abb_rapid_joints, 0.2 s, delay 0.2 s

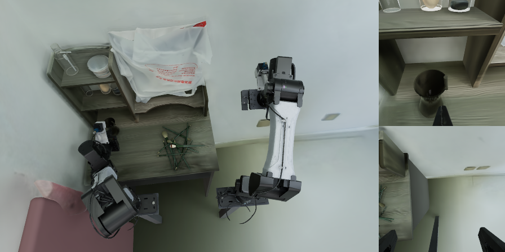R joints -14 76 97 -83 -6 -10, 273 -278 304, 47 0 -88, -3 -100 -1, 95. L joints 32 65 11 31 32 13, 302 317 110, 94 -2 -33, -3 -100 -2, 0. Camera -152 -14 965, 47 -2 -88, -8 -100 -2
T_ROB_R: MoveAbsJ [-13.7,76.2,97.0,-83.5,-6.1,-10.5], vmax, fine, tool0;
T_ROB_R: g_MoveTo 94.5;
T_ROB_L: MoveAbsJ [32.5,65.3,10.9,31.3,32.2,13.1], vmax, fine, tool0;
T_ROB_L: g_MoveTo 0.0;

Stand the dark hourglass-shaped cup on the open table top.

T_ROB_R: g_MoveTo 94.6;
T_ROB_L: MoveAbsJ [36.3,67.3,9.7,31.2,34.5,15.1], vmax, fine, tool0;
T_ROB_L: g_MoveTo 0.2;
